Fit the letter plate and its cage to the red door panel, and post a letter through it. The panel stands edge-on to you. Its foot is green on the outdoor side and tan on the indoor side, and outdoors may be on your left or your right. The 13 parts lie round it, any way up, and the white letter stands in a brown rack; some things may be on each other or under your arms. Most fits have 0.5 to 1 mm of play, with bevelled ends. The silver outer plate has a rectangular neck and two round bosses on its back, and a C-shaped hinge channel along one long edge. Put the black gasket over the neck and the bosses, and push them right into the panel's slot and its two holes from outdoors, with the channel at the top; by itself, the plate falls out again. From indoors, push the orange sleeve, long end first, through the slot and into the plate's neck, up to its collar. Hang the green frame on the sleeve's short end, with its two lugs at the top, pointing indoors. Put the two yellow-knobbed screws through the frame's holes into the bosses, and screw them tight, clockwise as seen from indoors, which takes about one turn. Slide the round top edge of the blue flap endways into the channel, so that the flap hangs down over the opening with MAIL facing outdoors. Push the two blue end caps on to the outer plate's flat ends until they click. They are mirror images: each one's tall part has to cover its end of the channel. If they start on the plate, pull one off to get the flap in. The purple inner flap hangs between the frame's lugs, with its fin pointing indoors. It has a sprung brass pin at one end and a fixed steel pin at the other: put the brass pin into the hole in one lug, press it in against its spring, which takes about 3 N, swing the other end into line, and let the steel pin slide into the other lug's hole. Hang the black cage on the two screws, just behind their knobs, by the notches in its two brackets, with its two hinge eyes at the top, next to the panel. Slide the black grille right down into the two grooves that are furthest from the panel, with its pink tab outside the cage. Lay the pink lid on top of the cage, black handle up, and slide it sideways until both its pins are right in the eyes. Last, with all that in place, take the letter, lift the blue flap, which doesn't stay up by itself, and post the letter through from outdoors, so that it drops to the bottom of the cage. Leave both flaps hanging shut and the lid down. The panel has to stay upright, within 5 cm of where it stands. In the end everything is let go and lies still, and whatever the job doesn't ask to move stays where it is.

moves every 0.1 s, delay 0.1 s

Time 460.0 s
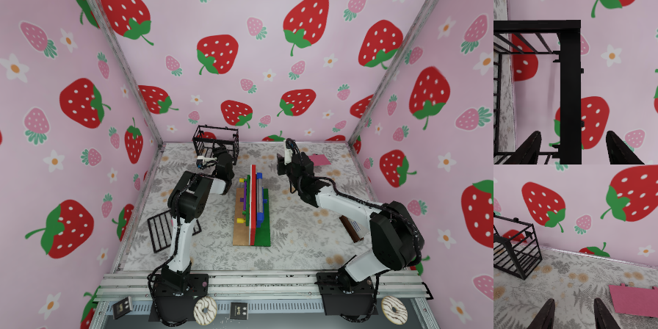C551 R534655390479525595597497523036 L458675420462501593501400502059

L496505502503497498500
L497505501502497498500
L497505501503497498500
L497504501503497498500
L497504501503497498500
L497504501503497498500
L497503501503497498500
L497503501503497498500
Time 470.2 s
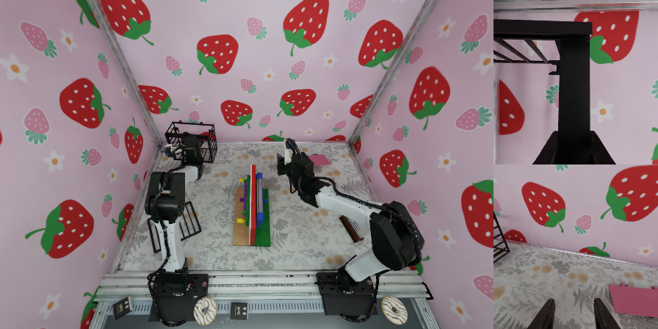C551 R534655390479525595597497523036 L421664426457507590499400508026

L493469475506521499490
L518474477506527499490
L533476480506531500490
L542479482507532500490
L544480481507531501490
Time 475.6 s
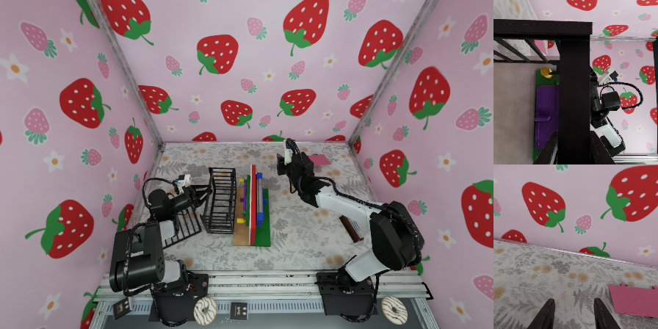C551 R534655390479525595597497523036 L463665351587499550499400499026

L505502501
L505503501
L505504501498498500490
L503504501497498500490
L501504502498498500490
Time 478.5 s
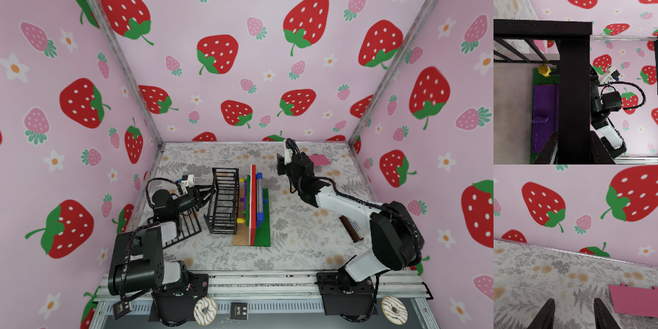C551 R534655390479525595597497523036 L466665351586499550499400499026

hold
L501501501
L502501501
L502501501
hold
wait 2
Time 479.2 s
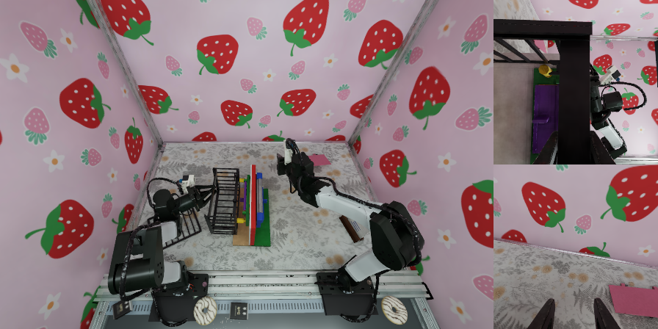C551 R534655390479525595597497523036 L467665351586499550499400500026

L501500500
L502500500
L502500500
L502500500
L502500500499499499490
L503500500
L503500500
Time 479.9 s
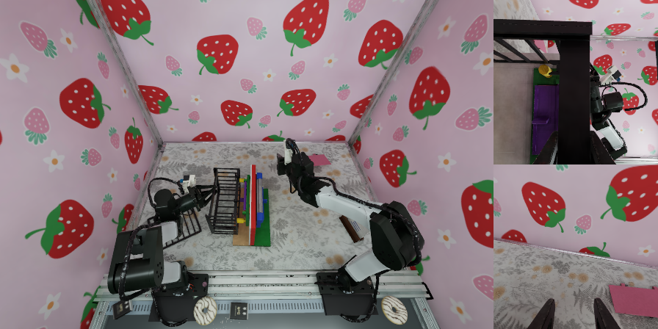C551 R534655390479525595597497523036 L468665351586499550499400500026

L503499500
L501498500
hold
L500498500
L500498499
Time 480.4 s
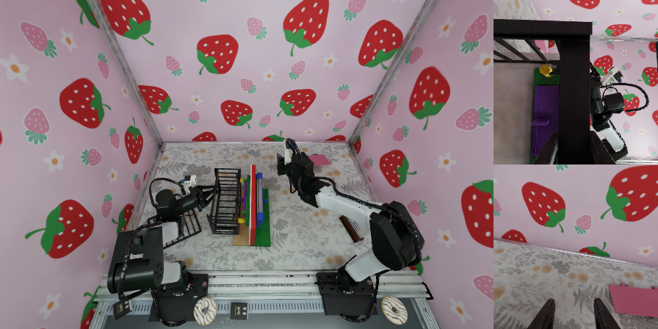C551 R534655390479525595597497523036 L469666352586499551499400501026

L500498499
L500498499
L500498499
L500498499
L500498499
L500497499
L500497499
L500497499
L500497499
L500497499
L500497499
L500498499
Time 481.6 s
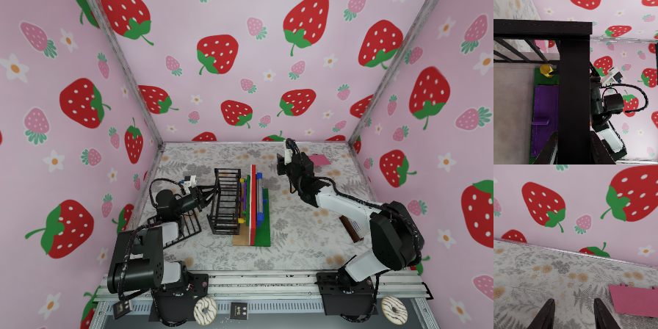C551 R534655390479525595597497523036 L469666352586500551498400502026

L500497499
L500497500
L500497500
L500497500
L500497500
L500497500
L500497500
L500497500
L500498500
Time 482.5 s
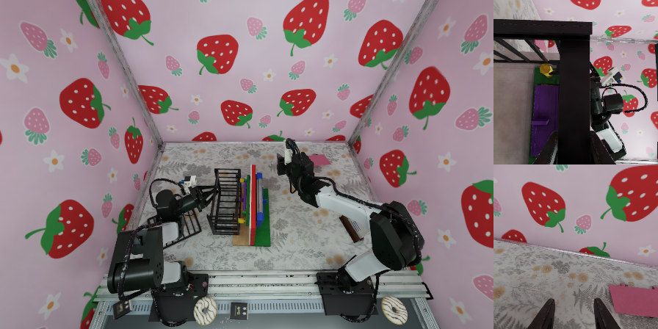C551 R534655390479525595597497523036 L469666351586499551498400502026

hold
hold
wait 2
L503499500
L506499500
L505499500
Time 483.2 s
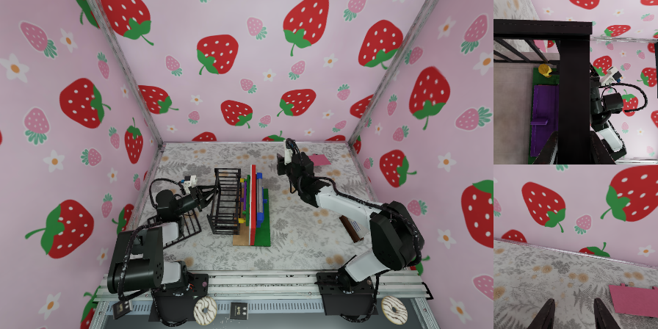C551 R534655390479525595597497523036 L469665351586499551498400501026

L506499500
L506500501
L506500500
L506502501
L506502501
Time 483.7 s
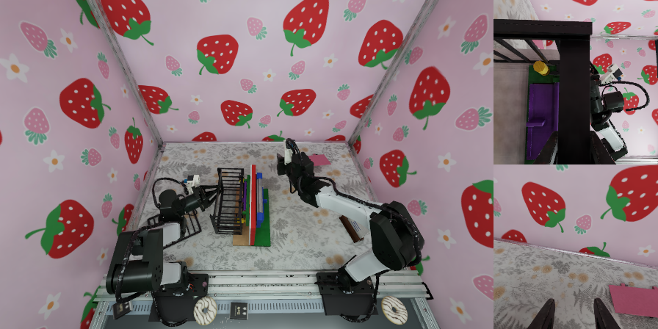C551 R534655390479525595597497523036 L472665351587498550498400500026

L505502501
L504502501
L504502501
L504502500
L504502500
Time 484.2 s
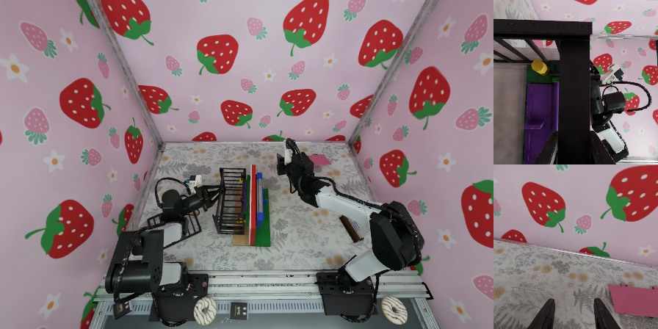C551 R534655390479525595597497523036 L474665351586498550498400500026

L504502500
L504502500
L505502500
L506501500500500500490
L506501500
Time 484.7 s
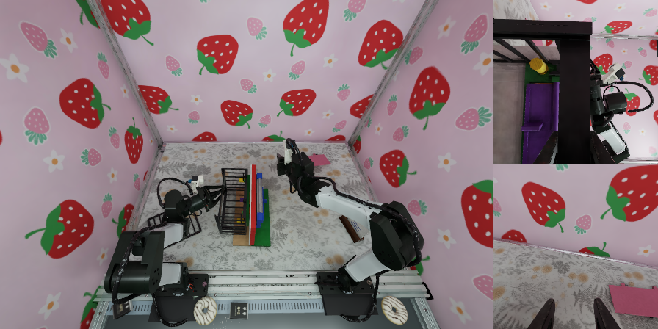C551 R534655390479525595597497523036 L476665351586498551498400500026

L506501500
L505501500
L505501500
L504502500
L504502500500500500490
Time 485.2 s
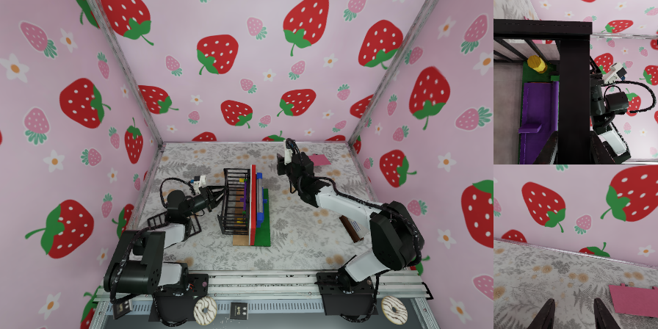C551 R534655390479525595597497523036 L478665351586499551498400501026

L503502500
L503503499
L503503499
L504503499
L504503499
L503503500
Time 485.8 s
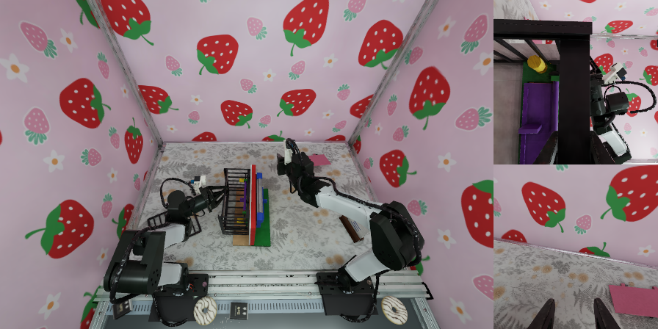C551 R534655390479525595597497523036 L479665351586498551498400500026

L503503500
L503503499
L504503499
L504503499
L503503500
L503503500
L504503499
L503503499
L503503499
L503503499
L503503499
L503503499
L502503500
L501504501
L500505501
L500505501
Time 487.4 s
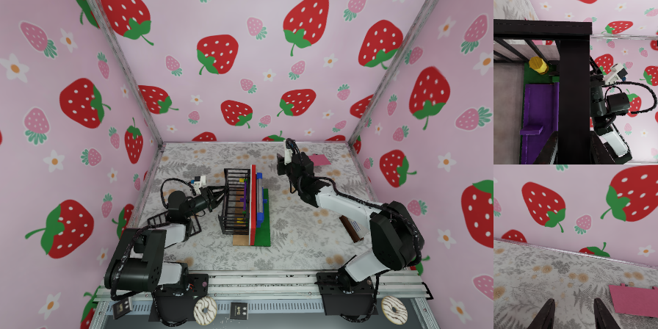C551 R534655390479525595597497523036 L479666351586498551498400500026

L500506500
L500506499
L500506499
L500505499
L500505499
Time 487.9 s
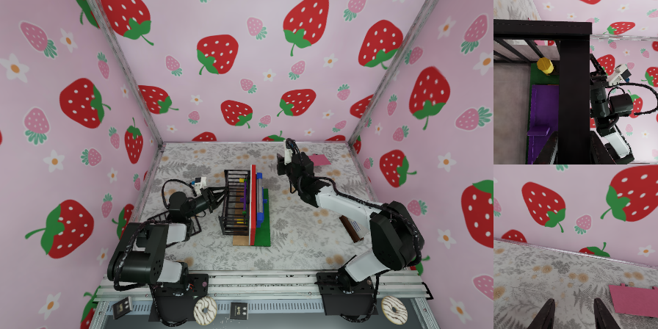C551 R534655390479525595597497523036 L479668352586499551498400501026

L500506499
L500506499500500500490
L500505499
L500505500
L500506500
